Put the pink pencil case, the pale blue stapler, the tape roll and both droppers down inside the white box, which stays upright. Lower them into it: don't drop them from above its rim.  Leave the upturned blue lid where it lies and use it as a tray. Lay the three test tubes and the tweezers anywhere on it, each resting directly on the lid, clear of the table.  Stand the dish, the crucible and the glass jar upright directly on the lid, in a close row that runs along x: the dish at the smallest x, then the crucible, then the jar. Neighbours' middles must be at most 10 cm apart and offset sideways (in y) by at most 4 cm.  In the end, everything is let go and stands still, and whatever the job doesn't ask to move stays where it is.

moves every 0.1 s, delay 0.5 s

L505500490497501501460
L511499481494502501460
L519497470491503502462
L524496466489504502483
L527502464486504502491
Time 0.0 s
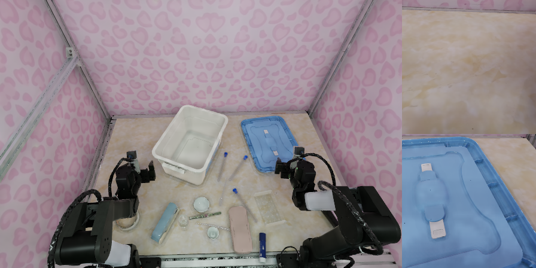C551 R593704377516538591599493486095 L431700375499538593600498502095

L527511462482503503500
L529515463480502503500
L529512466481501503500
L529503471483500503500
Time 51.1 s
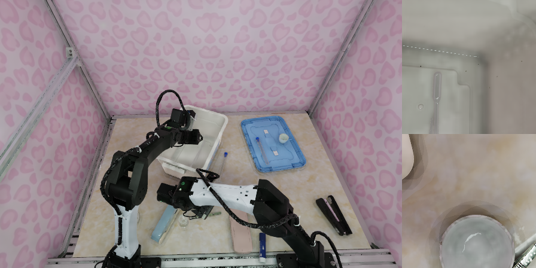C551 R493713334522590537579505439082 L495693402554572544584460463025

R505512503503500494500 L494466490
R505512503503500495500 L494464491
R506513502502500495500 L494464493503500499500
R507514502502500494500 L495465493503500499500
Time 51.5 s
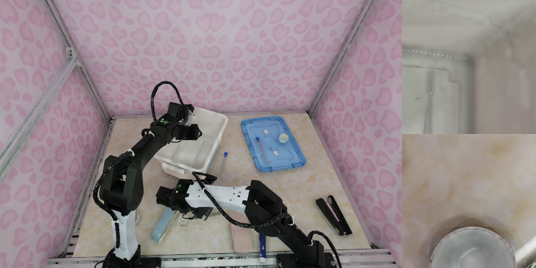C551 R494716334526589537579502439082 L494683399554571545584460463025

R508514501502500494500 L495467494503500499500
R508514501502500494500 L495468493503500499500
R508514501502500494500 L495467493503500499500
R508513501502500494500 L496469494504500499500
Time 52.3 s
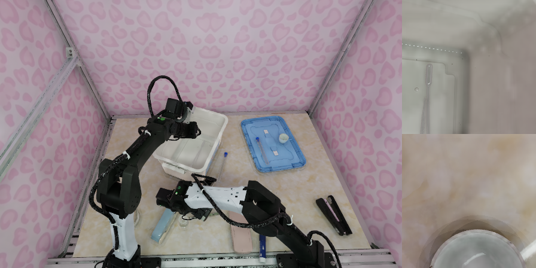C551 R493719335525589538579504439082 L493678396553573543584460464025

R508508501502500494500 L495476497503499499500
R508507501501500494500 L497477498503500499500
R507504500501500495500 L498484499
R505500499500500497500 L498494500
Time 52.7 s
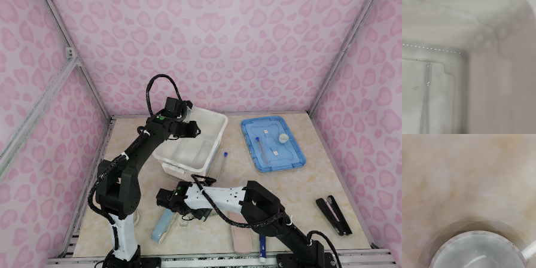C551 R493720335525589538579504439082 L493677396554572544584460464025

R503498499 L498505500
R501498499 L498507500
R500498499 L500506501
L501506501
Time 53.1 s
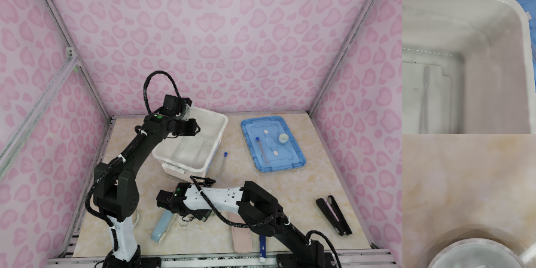C551 R495722335529587539579501439082 L492669396555570546583460462025

L501505501
L501505501
R499498501 L501505501
L501505501
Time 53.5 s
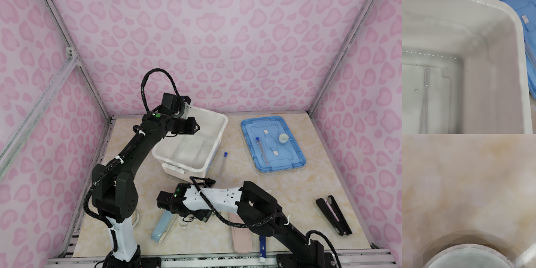C551 R496722335531587539579500439082 L492669395554570546584460463025

L501505501
R499498500 L501505501
L501505501
L501504501
L500503501
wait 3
R499499500500500501460
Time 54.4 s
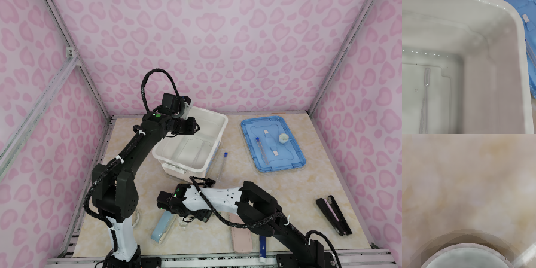C551 R496722335531587539579499439082 L492670395554571545584460463025

R499499500500500501460
R499499500500500501460
R499499500500500501460
R499499500500500501460
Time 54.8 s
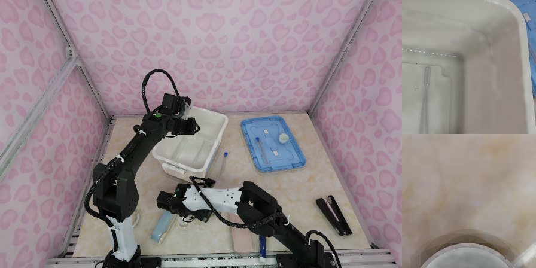C551 R496722335531587539579499439082 L492670395554571545584460463025

hold
hold
hold
hold
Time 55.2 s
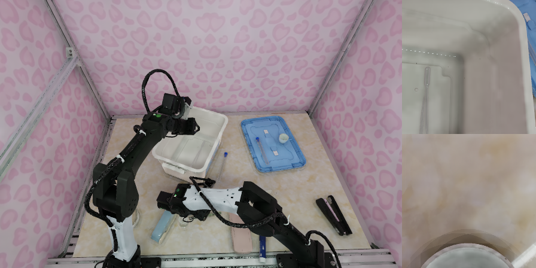C551 R496722335531587539579499439064 L492670395554571545584460463025

R502484500
R504470500
R516459499501500501490
R527453498502499501490
R538459500
R544469504
R544481511501499496490
R543488518501499496490
R540491524501499497490
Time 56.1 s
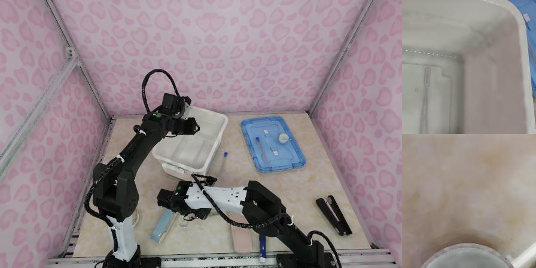C551 R498713334528587540579503439064 L492670395554571545584460463025

R537491527501498498490
R535492530502498498490
R535493530502497498490
R534495531502497498490
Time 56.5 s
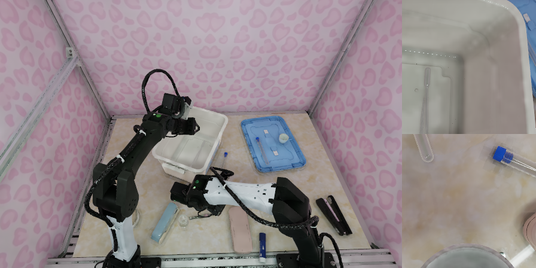C551 R512704335528587540579502439064 L492670395554571545584460463025

R534496531502497498490
R534496533502497498490
R534497533502497498490
R533498533501497498490
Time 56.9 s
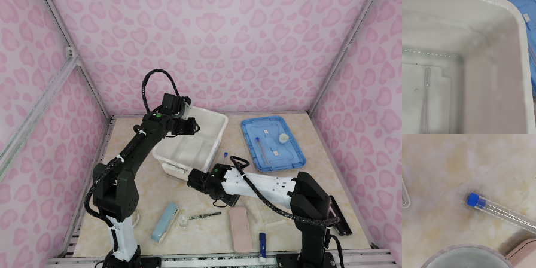C551 R524702342529588538578501437064 L492670395554571545584460463025

R533498532501497498490
R532499532501496498490
R533499531501496498490
R532500531501496499490
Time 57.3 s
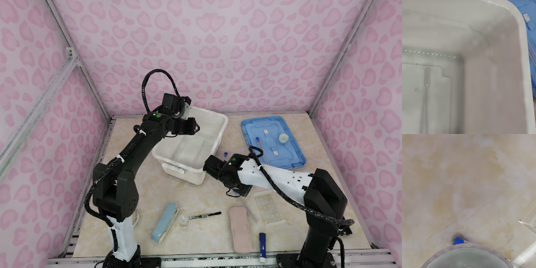C551 R536700350530588538577501437064 L492670395554571545584460463025

R532500531501496500490
R531500531501496500490
R530500531501496501490
R529501531502496501490
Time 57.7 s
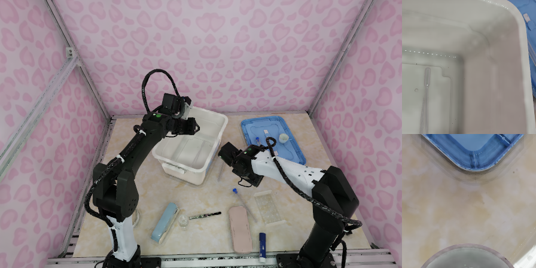C551 R549700359532587536577498436064 L492670395554571545584460463025

R529501532502496502490
R529502532502495502490
R530503533502495502490
R529504534502495502490
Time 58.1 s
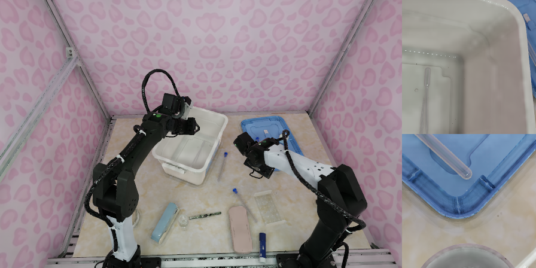C551 R562700367534587536576496436064 L492670395554571545584460463025

R529506535502495502490
R528508538502495502490
R528509540503495502490
R528511542503495502490
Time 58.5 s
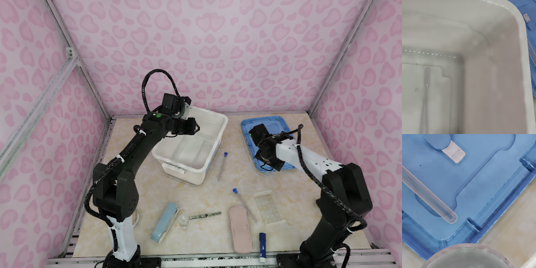C551 R574699374534587536576497435064 L492670395554571545584460463025

R528512541504495502490
R528515542504495502490
R527518541504494502490
R517514534505495502490
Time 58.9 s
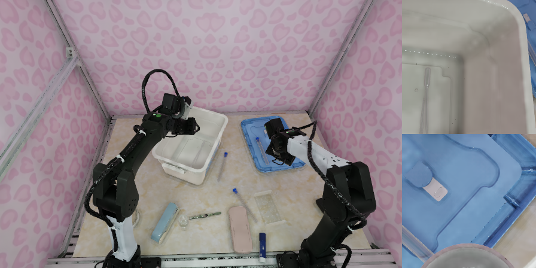C551 R586701380534587535576496436064 L492670395554571545584460463025

R513516532505495502490
R510517530505495502490
R511520530505496502490
R508517526505497502490
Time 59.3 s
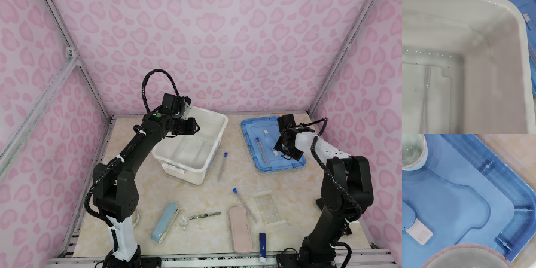C551 R597705387533588535577496436064 L492670395554571545584460463025

R505515523505498501490
R501513521506498501490
R500516519505498502490
R500519516504498502490
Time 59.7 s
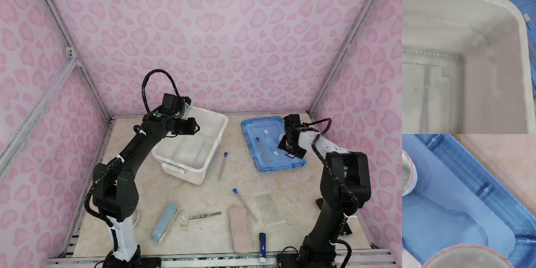C551 R601710391532588536579496438064 L492670395554571545584460463025

R500521513502498502490
R500523510
R501523510
R501522509
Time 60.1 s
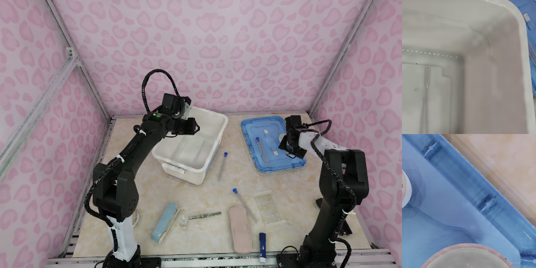C551 R603712394532587538579498438064 L492670395554571545584460463025

R501519510
R501516509
R501514509
R501514509
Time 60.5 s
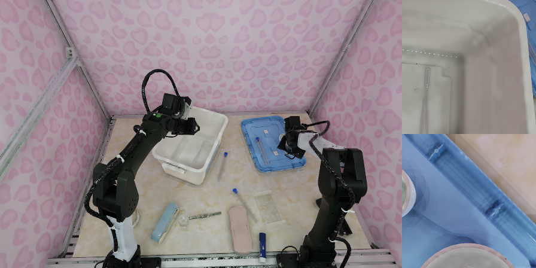C551 R603714395532587539579498439064 L492670395554571545584460463025

R501514508
R501514508
R500512506
R500507504
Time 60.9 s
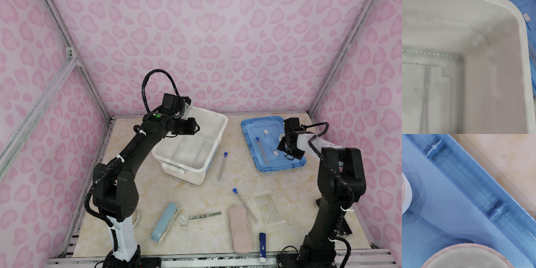C551 R603716395531587539579498439064 L492670395554571545584460463025

R499501504
R499499502
hold
hold
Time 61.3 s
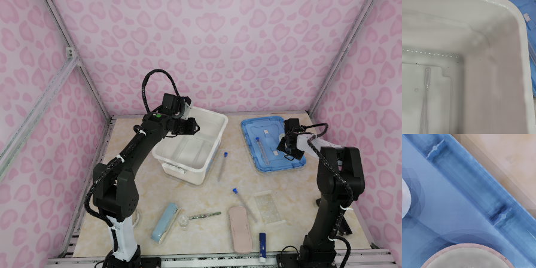C551 R603719396530587539580499439064 L492670395554571545584460463025

hold
R500500500500500500517 L500500500500500500540
R500500499500500500517 L500500500500500500540
R500500500500500500516 L500500500500500500540
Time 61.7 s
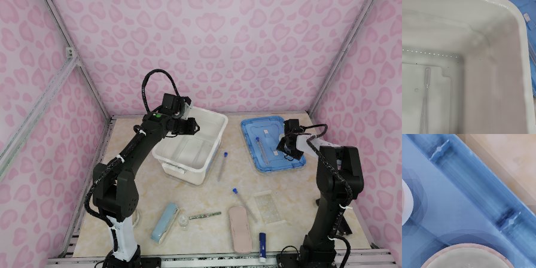C551 R603719397530587540580501440064 L492670395554571545584460463025

L500500500501500500531
L501500500500500500521
L501500500500500500506
L501497500
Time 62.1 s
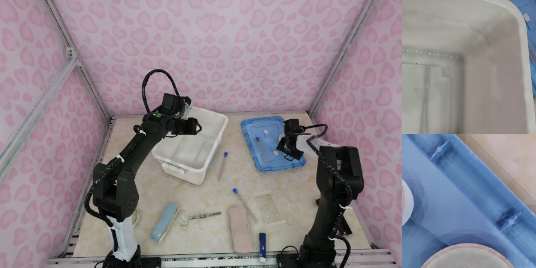C551 R603719397530587540580501440079 L492670395554571545584460463065

L501497500
L500497500
R500488499 L505497491499499502500
R500476499 L510496482498498503500
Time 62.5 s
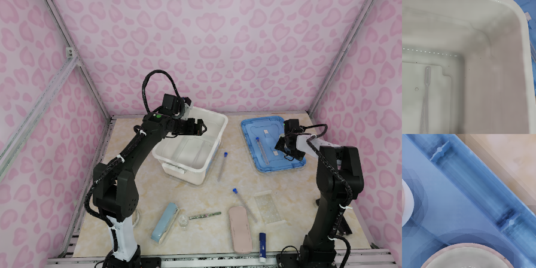C551 R603719397530587540580501440080 L492671395554571545584460463094

R491464496500499501500 L513495472496496506500
R483451495502498502500 L517494461494495507500
R485453497504498502500 L510494468495495506500
R478453496505497503500 L506495467494493507500
R473459495504497505500 L504499466493492508500
R467464491503496506500 L506501460491491509500
R463465490504496507500 L511500455491492509500
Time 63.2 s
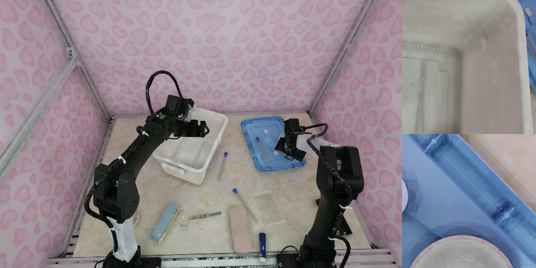C551 R602718395529588537580498440080 L497671390552574544585462464094

R462466489504496507500 L510498454492491509500
R463469487504496507500 L506498456492490510500
R463475483502497507500 L505497457493490510500
R463480481501497507500 L504496458494490510500
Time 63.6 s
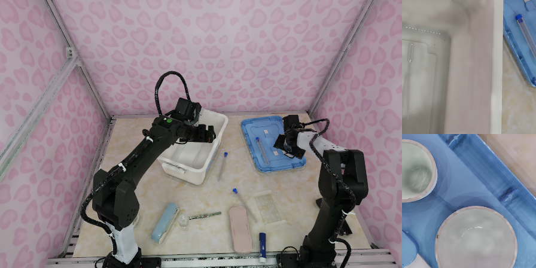C551 R596710393525589539583501444080 L501669381546578542588466468094

R463483480501497508500 L505494459495490509500
R463483480501496508500 L504493459495489509500
R464482480501496508500 L503494460496489508500
R464481481502496508500 L503497461496489509500
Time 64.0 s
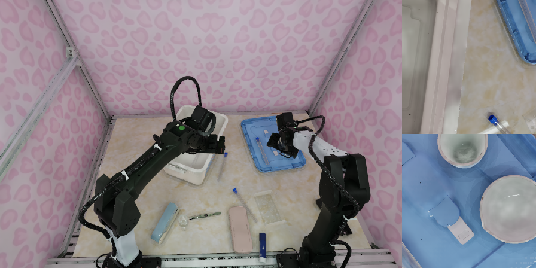C551 R585704391518589543586508449080 L508671367538585536591470473094

R463482481502496508500 L502503461495489509500
R463483481502497508500 L503505462495489509500
R463483481501497508500 L503510463495490510500
R463483481501497508500 L503514464495490511500
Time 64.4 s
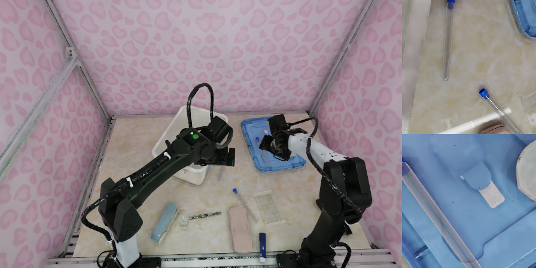C551 R573703386510590543588512453080 L515671354531590532594476478094

R464483481501497508500 L504518465495490512500
R465484480501496508500 L504521465494490512500
R465484480501496508500 L503521465495490512500
R465484480501496509500 L502520466495490512500
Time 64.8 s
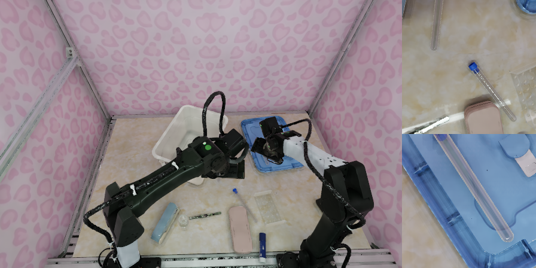C551 R562701382502590543589518458080 L519671341525592529596479483094

R465483480502497509500 L502519466496490512500
R465483480502497509500 L502519466496490512500
R475483486502498507500 L496515477498491511500
R476483489503498507500 L495514479498492510500
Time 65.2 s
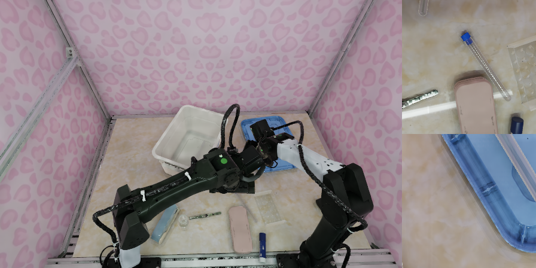C551 R551700378495590543590523463080 L525676329518595524598484488094

R479483491503499507500 L494513482499492510500
R477482490503498507500 L496512481499493510500
R481482493503499506500 L494511484500495510500
R484482494504499506500 L492511487500495510500
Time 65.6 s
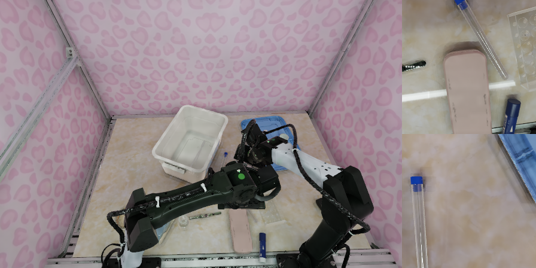C551 R540699372487590541591528468080 L530681317512597520599489493094

R486482495504499506500 L490510490500495509500
R485481495504499506500 L491509490500495509500
R486482495504499506500 L492509490500496509500
R487482495504499506500 L492509490500497509500
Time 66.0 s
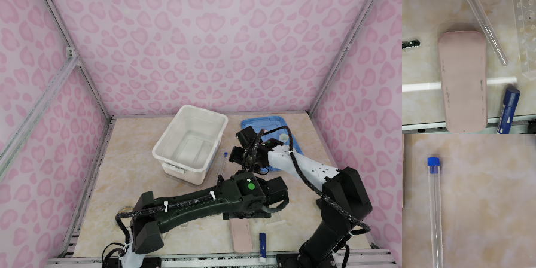C551 R535699370484590540590530470080 L532683312509598518600491497094

R488482496504499506500 L491509490500497509500
R488483495503499505500 L490509490500497509500
R488483495503499505500 L491509491500497509500
R490483496503499505500 L490508494500497509500
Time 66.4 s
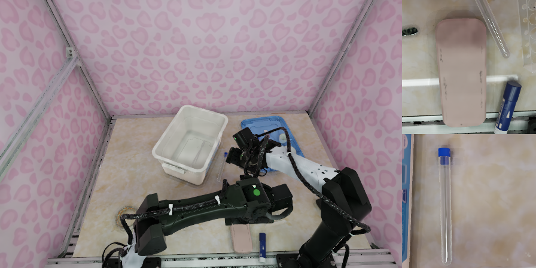C551 R532698368482590540590532471080 L533684309508598517600492500094

R493483498503500504500 L489507496500498509500
R495483499504500504500 L488506497500498508500
R495483499504500504500 L488505497500498508500
R495483499504500504500 L488505497501498508500
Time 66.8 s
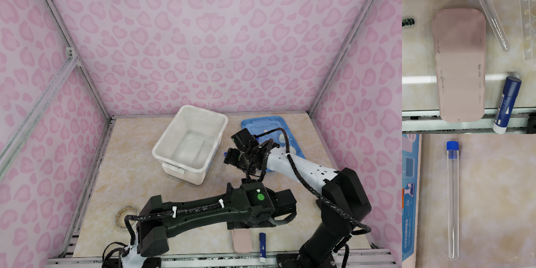C551 R530698367480589540590533472080 L534685306506598517600493501094

R495483499504500504500 L488505497501498508500
R496485499503500503500 L489505498501499507500
R497491500 L491504500501499506500
R498497500 L494501502501499504500
